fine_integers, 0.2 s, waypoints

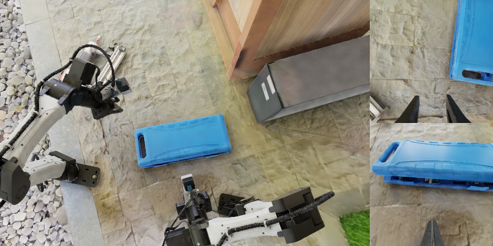R 29 -97 108, 67 36 -65, 46 -89 -2, 0. L 239 176 140, 15 -52 -84, -84 -51 16, 35. Camera 13 -91 1136, 21 4 -98, 20 -98 0
2881,-9746,10798,-26037,-6188,-11859,0,23862,17601,14048,23680,-12605,5512,3453

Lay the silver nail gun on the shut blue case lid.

3069,-10938,10023,-26481,-6379,-11753,0,27333,21776,13836,25523,-11491,4949,3891
